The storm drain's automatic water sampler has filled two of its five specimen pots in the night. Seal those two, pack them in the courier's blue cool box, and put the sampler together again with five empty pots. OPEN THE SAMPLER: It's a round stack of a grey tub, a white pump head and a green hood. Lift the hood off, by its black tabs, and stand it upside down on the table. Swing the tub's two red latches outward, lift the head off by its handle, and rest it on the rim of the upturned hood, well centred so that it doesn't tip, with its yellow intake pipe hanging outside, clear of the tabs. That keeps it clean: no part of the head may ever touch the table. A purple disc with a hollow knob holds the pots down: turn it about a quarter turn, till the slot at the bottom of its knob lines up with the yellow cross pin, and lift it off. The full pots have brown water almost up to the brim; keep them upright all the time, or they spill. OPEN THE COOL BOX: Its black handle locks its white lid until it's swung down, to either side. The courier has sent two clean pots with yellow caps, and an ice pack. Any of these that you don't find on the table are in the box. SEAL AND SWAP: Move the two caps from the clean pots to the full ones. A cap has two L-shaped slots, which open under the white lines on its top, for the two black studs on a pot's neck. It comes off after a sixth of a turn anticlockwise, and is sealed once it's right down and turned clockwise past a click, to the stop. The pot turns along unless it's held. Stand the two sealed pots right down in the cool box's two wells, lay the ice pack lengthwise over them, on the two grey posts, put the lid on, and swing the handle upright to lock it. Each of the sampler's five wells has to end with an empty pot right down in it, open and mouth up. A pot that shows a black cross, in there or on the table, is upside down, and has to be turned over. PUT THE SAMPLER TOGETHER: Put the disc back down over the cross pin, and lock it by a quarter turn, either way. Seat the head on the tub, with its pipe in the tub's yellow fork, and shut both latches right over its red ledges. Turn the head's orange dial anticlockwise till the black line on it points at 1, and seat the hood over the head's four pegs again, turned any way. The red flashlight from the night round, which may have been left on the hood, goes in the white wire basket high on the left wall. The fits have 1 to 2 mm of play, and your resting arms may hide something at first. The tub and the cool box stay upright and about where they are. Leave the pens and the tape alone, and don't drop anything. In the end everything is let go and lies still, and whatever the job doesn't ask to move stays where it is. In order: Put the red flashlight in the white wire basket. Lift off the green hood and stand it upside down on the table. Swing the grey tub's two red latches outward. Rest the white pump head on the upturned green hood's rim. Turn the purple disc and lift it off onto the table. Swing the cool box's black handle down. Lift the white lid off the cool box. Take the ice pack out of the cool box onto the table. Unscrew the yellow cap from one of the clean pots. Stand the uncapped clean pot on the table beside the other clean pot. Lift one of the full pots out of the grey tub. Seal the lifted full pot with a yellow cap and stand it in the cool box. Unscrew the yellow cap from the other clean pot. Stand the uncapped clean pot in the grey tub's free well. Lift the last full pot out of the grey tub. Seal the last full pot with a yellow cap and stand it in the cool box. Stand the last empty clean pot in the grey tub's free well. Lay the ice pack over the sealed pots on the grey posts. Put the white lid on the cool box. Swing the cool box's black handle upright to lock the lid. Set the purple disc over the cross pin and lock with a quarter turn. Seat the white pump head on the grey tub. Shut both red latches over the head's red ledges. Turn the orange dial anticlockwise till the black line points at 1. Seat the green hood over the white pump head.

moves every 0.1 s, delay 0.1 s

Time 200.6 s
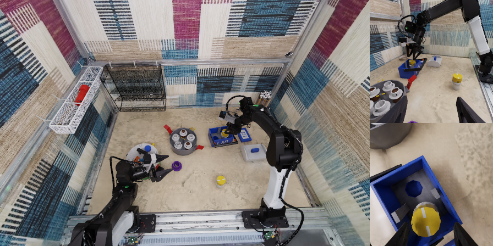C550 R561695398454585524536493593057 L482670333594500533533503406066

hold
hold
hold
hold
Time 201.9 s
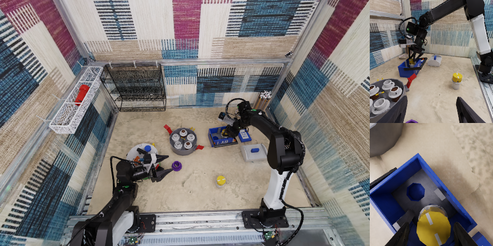C550 R560698396456585528552499585057 L482670333594500533533502406066

R504506504500507498500
R505510502499505498500
R504512502499503498500
R504514501498503498500
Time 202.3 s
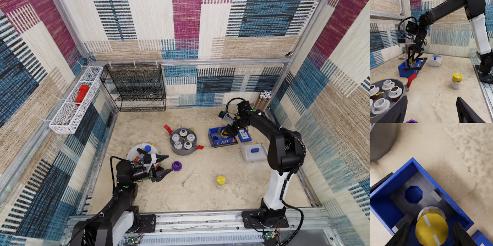C550 R560698397457585530556500583057 L482670333594500533533502406066

R504513501498503498500
R504509501499502498493
R504506501500502498493
R504505501500502498500
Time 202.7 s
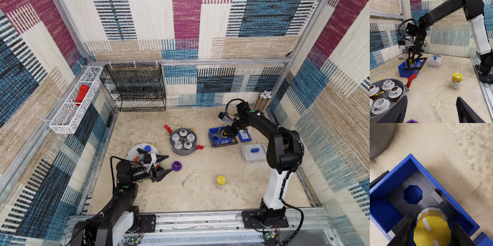C550 R560701397457586528556501583052 L482671333594500533533502406066

R504504501501502498500
R504504501501502498500
R504504501
R503501501501502499493
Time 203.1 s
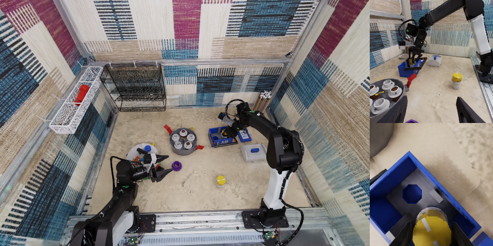C550 R560702396458586528557501582050 L482671333594501533533502406066

R502498502501501499493
R501497501500501500480
R501496501500500500483
R501495501500500500485
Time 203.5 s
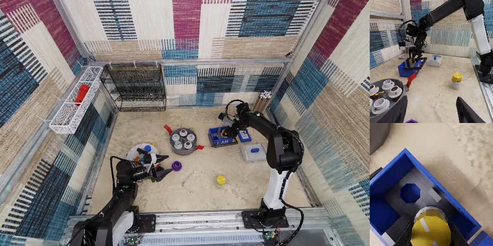C550 R561702397459587529558500582042 L482671333594501533533502406066

R500494501500500500485
R500487501502500500485 L511502501500504500500
R501479502504500500490 L521505502500507499500
R501468502506500501490 L545510505501515497500
R501457503508500501490 L562512510503520496500
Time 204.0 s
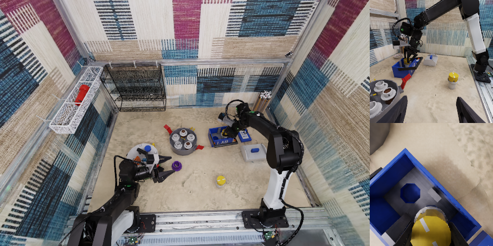C550 R561702397459587529558500582042 L487673332597501526526498403066

R500441503509500501490 L562503513508519494500
R500427504508500501490 L552490515514514492500
R497422498507501501490 L536478512516507491500
R494424488504502501490 L528481508512503493500
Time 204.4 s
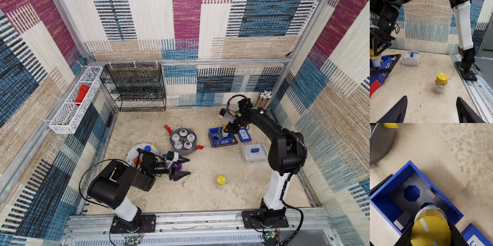C550 R561691398459585533558496581042 L506681333600501503503493400066

R482437462500505501490 L521486505508500496500
R470446443498509501490 L516491505505499497500
R461460427497513502490 L511495507503498498500
R459472422497516502490 L508497508502498499500
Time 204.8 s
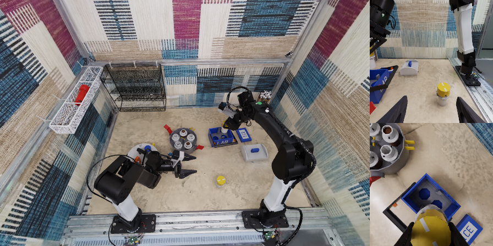C550 R554674388461585536561495579042 L513678333600497500500500400066

R462482425497519502490 L506497507
R465486431498522501490 L504497506
R466486435499524502490 L504498505
R467485436500525502490 L503499505
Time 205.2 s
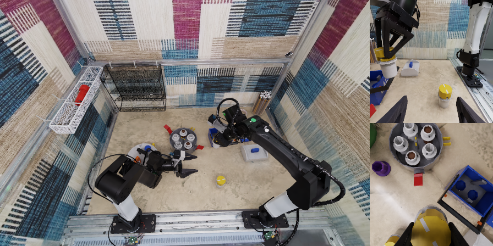C550 R538670361465587535569499572042 L513677334600496501501500400066

R475486447500524502490 L503498505
R484488458500522502490 L502499504
R494490474501520501490 L502500502
R499490482502517501490
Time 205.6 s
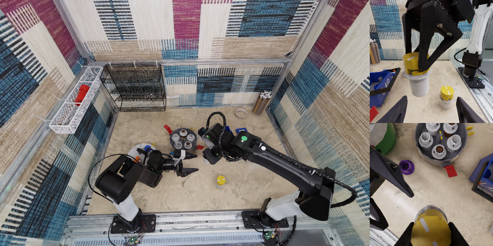C550 R525669341470588537578501562042 L514677335600496502502501400066

R500488488502513502490
R500488492503510502490
R501487497503508502490
R501486499504506502490
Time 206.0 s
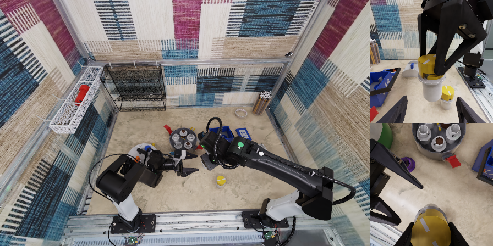C550 R524669336475589539584501554042 L514677335600496502502502400066

R501486502504504502490
R501486503504503503490
R501486504504502503490
R500486504504501503490
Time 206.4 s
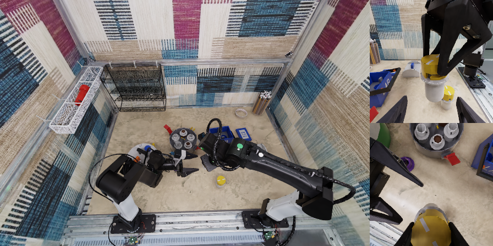C550 R524669335476589540586500551042 L514677335600496502502502400066

R500486504504501502490
R500486504504501502490
R500487503504501502490
R501491502502500502490
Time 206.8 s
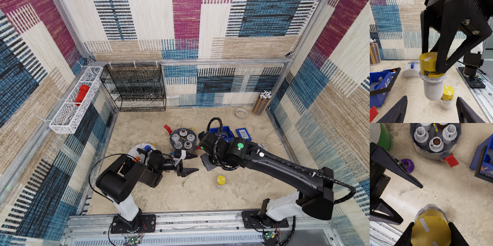C550 R524668336476588541587500550042 L514677335600496502502502400066

R501494500
R501496500
R500498500
R500499500
